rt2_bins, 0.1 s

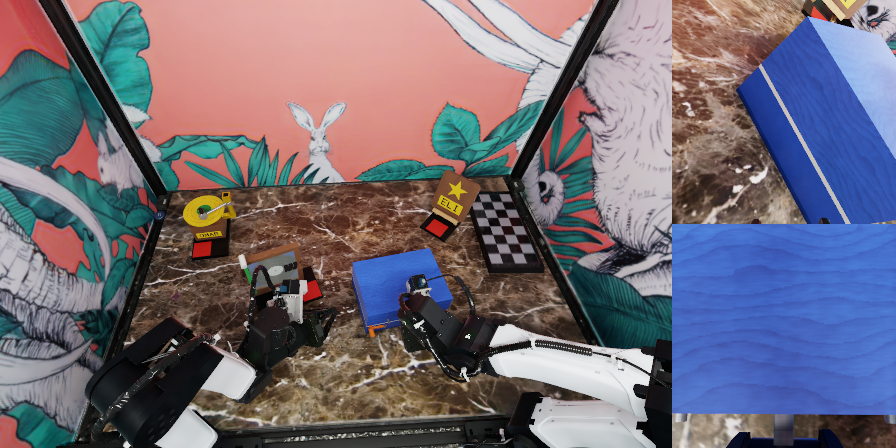R 233 -129 73, 61 9 -79, 15 -99 0, 28. L 265 59 71, 61 -71 -36, -38 -66 65, 27. Camera -86 54 827, 63 -3 -78, -6 -100 -1

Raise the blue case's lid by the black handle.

0 128 128 132 127 128 128 195 128 128 128 128 128 128 186
